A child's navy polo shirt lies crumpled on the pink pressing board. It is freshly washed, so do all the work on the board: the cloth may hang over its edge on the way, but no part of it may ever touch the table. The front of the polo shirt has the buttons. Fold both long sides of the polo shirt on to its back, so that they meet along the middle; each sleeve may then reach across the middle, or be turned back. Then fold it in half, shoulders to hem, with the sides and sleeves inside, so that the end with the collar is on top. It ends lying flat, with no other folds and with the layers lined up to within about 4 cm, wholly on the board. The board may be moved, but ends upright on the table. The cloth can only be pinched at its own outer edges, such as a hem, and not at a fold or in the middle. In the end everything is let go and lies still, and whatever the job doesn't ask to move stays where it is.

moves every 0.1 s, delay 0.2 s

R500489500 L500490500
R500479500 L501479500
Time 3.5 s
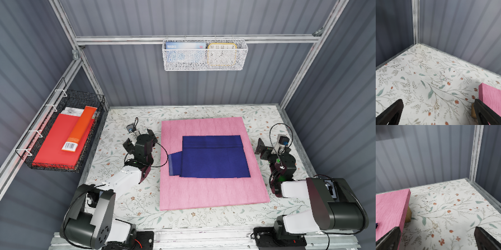C550 R602687379510513599599510489093 L447678383462531587588482544092

R505457508491497503486 L515473510493508505495
R510440518482494507486 L530465521489517510495
R512438511471491513474 L544475527483525516491
R508461494458487519481 L553494525476530520493
R497491466449485525475 L557515519471533523491
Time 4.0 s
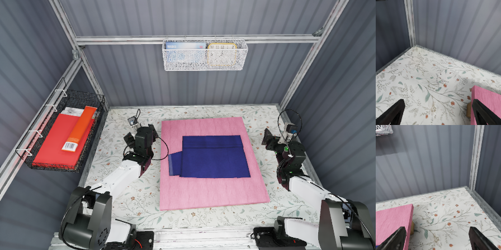C550 R607659386508513599599512490070 L453667389469534589593489536086

R491496445446485531484 L556521514471535524494
R481488426452486534480 L556517507473537523491
R473483414457488536488 L556512504475538521493
R464489411463490535486 L557510499477539520490
R458495416469492533492 L556511494477540519493
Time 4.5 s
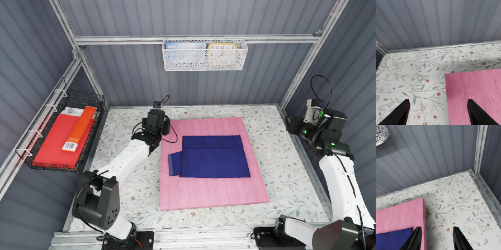C550 R611644374490552585594532492034 L474669398494556582598518495072

R461503434476494527493 L555513486478541518490
R467500450483495520500 L554514481478542516493
R477498468490497513500 L552514474479543514490
R485496481495498508500 L551512470479544513493
R490495488498498505500 L549512463480545511490
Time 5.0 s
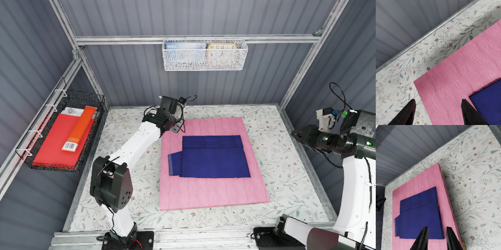C550 R602641353469567567583554484023 L495670398517575564579529446056

R493494492500499503500 L548511459480546509493
R494492494 L546513451480546506489
R495492495 L544512447480546504492
R495492496 L539519444480544503490
R497495497 L535523444480542501493
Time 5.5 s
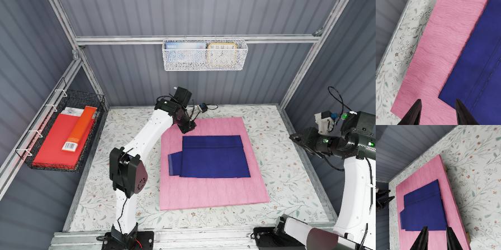C550 R600641351467568565581556483023 L514672387535587534538520410040

R498498499 L523532455482531501500
L513536467485520501500
L506530479490512501500
L504523486493507501500
L506513492495505499500
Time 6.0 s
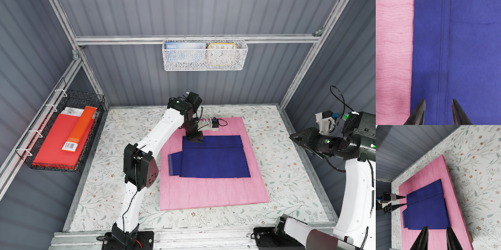C550 R599640350466567566581557484023 L522682374539592505505504400034

L507509494496504498500
L507507494496504498500
L506507494497503498500
L506506494497503498500
L506506494497503499500
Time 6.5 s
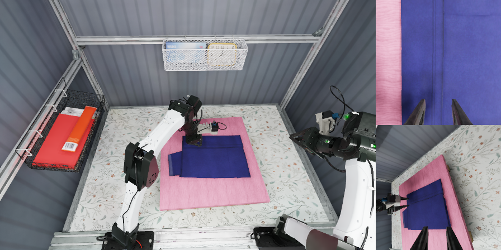C550 R599640350466567566581557484023 L522684374539592503504502400034

L505503495497503499500
L504503496
L502500498
L500497498
L500496499
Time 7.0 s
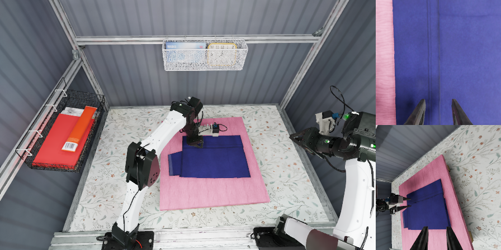C550 R599640350466567566581557484023 L523686372540592499501499400034

L499497499
L499498500
L500498500
hold
hold
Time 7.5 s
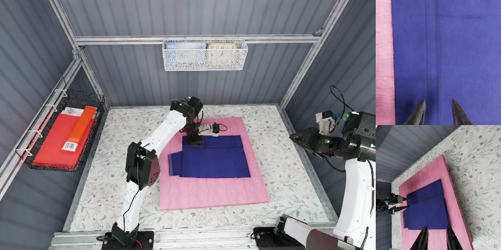C550 R599640350466567566581557484023 L523685372540592499501499400034

L505506503501499500500
L511512506
L514517508
L515521510
L511519509501497500500
L508514509502497500500
L504510507502497500500
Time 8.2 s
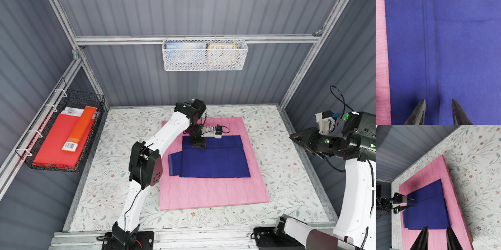C550 R599640350466567566581557484023 L527690373540592498499498400034

L502510505501497500500
L500510504500497501466
L499508503500497501466
L499506503501498501487
L499506503501498501489
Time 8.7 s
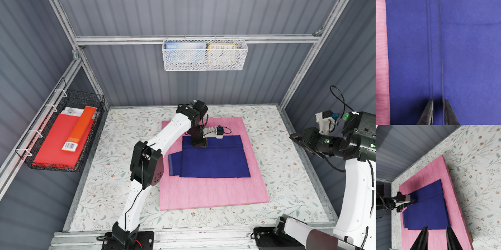C550 R599640350466567566581557484023 L529691374541591500500500400011

L499506503500498501489
L499503503501498501489
L499502503
L498502502
L498501501
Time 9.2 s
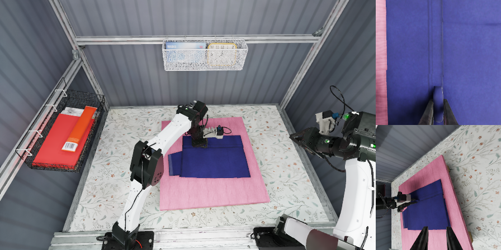C550 R599640350466567566581557484023 L529693374541591500501500400011

L498500501
hold
hold
hold
hold
hold
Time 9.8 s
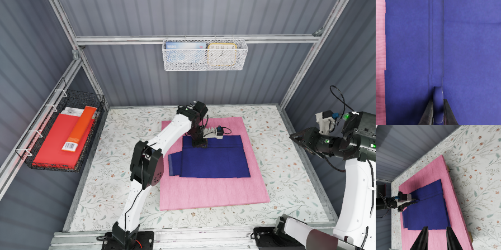C550 R599640350466567566581557484023 L529693374541591500502500400011

L498490503504500501490
L498481506507500501490
L491463515512496499490
L484445523516492497490
L473434531515485493490
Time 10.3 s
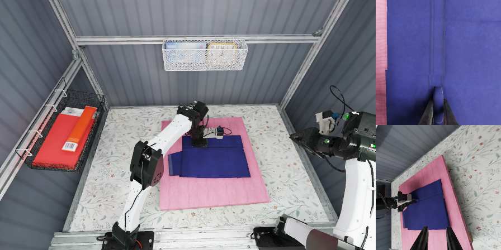C550 R599640350466567566581557484023 L528693375538592504502503400011

L464429539513478490490
L451436539507471487490
L445447534501469486490
L441456521495469484490
L442460511492471483490
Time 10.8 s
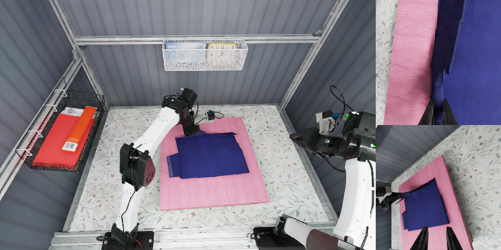C550 R599640350466567566581557484023 L513674389539588527530515406011

L442461498489472481490
L443462490488473480490
L447466475487473481490
L450468465487472482490
L456471453487472484490
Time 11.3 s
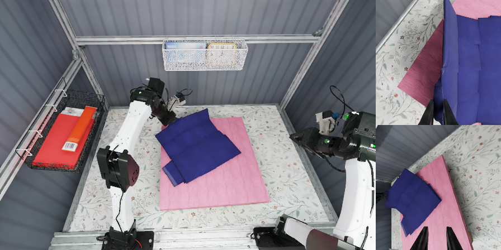C550 R599640350466567566581557484023 L485663393540585535567499426011

L460470449489473486490
L468468445489473486490
L474466444490474485490
L499459449492479481490
L521453454494485478490
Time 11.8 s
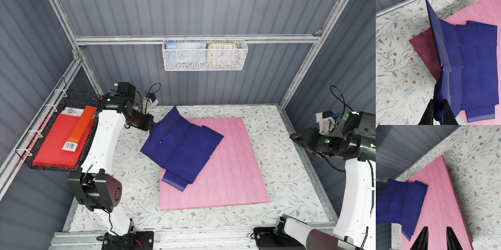C550 R599640350466567566581557484023 L467654375536585538588482457011

L540448461496491476490
L550446466498494475490
L553442468500496475490
L552440468500495475490
L552439470499495474490
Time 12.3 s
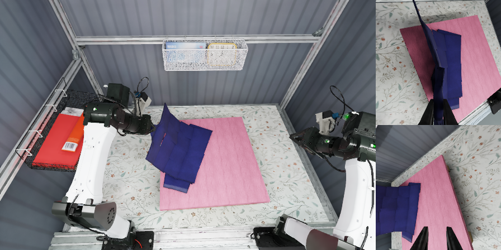C550 R599640350466567566581557484023 L477638361547578542588462471011

L552440471498495473490
L554443474495496471490
L555443476493496469490
L555440478492495468490
L555438479492494466490
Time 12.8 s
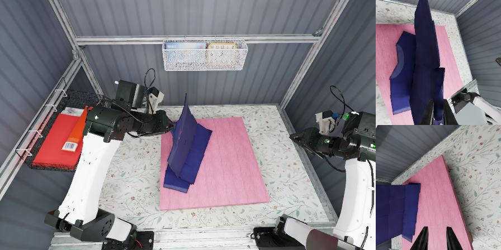C550 R599640350466567566581557484023 L498621350564565542576439478011

L544430482494490464490
L533425486496486463490
L515416489500481463490
L502409489504479462490
L493419492506481468490
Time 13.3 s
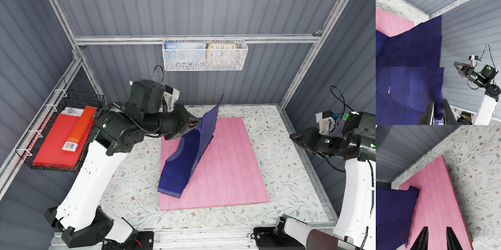C550 R599640350466567566581557484023 L516604342578545543553415494011

L490433495506484474490
L492453500505490482490
L495468502505494488490
L496475501505497491490
L498476499506499493490
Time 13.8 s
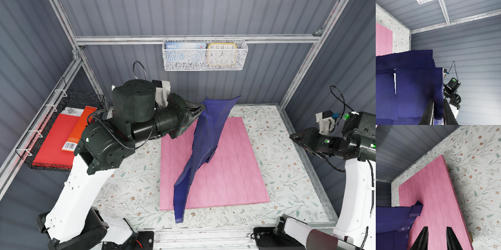C550 R599640350466567566581557484023 L515588340577526558532405500011

L499478498506500493490
L499478497506501494490
L499480496505501494490
L499484496504501496490
L499490497502501497490
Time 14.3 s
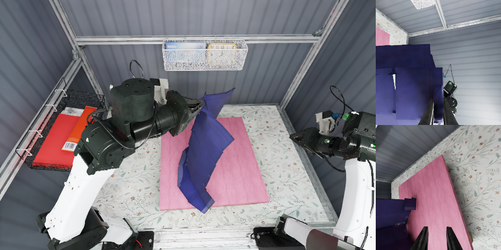C550 R599640350466567566581557484023 L514585341577522560529404498011

L499495498
L500500499
hold
L500502500
L500502500
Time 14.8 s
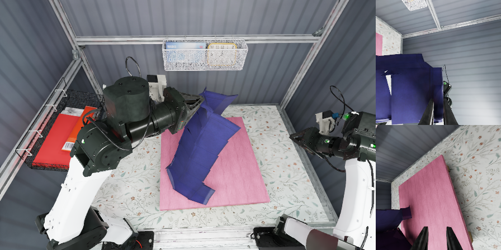C550 R599640350466567566581557484023 L514582340577518561526403496011

L500502500
L500502499
L500502499
hold
hold
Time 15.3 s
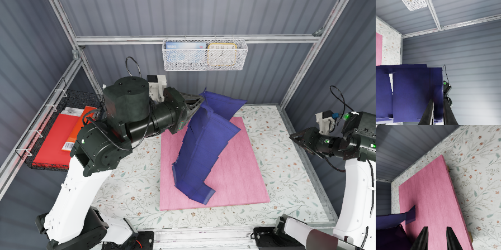C550 R599640350466567566581557484023 L514582340578518561526403496011

L500502500
hold
hold
hold
hold
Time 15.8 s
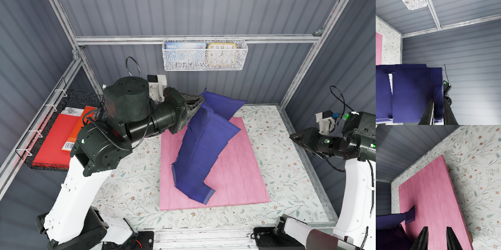C550 R599640350466567566581557484023 L514582340578518560526403496011

hold
hold
hold
hold
hold
